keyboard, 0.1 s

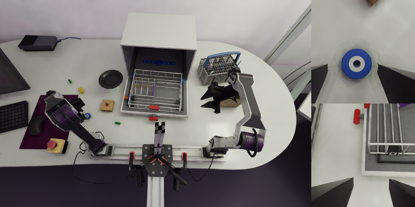R 248 726 404, -57 82 9, 10 -4 99, 41. L -420 882 406, 18 97 17, 63 2 -78, 61. Camera 920, 1 88 48, 100 -1 0

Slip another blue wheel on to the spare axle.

L> d1 f5 w1
